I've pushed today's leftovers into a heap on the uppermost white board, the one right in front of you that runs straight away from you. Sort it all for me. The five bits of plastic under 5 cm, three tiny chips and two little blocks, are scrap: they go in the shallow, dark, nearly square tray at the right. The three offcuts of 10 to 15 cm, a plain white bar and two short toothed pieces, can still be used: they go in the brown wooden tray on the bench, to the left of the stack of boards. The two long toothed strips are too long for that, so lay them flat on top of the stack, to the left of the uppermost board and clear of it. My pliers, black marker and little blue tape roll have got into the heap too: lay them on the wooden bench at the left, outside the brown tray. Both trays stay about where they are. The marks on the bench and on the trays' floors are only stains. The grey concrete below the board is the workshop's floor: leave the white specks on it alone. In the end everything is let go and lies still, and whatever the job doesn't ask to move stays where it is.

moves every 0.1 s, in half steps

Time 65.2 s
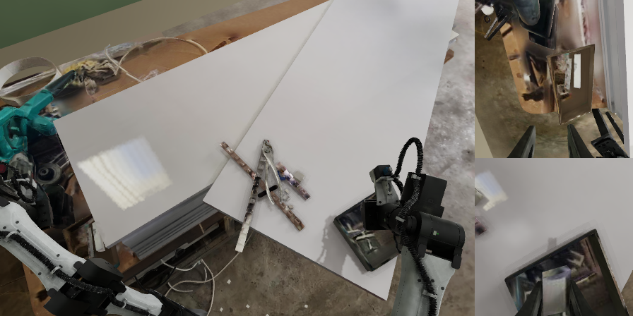C560 R587669310502587550600496502026 L371677301474596512591520537032

R553504469495496506500
R563510466492496507500
R549510476494496506500
R539540484489496506500
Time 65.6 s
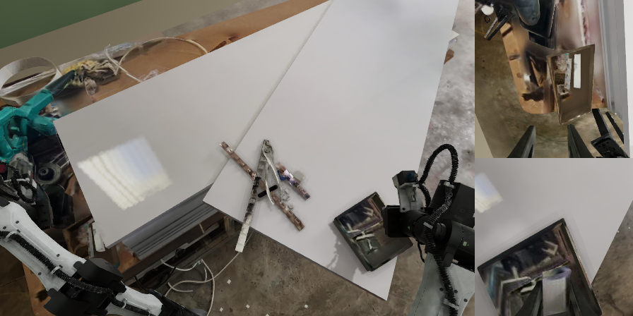C560 R597667305505586550600495499026 L371677301474596512591520537032

R522568489484494509500
R517572493484494509500
R511548501493494504500
R511530507499496503500
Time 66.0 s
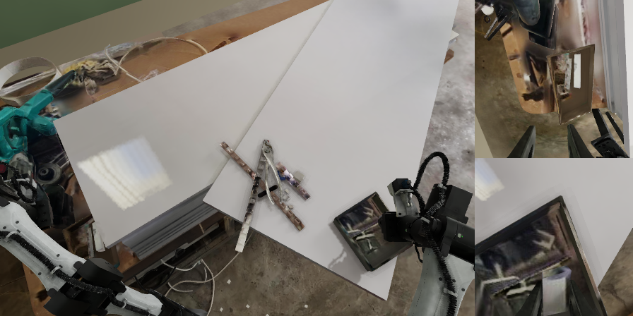C560 R599679304501591541600499501026 L371677301474596512591520537032

R504526505499496503500
R503518503
R503516501498498501500
R501504502
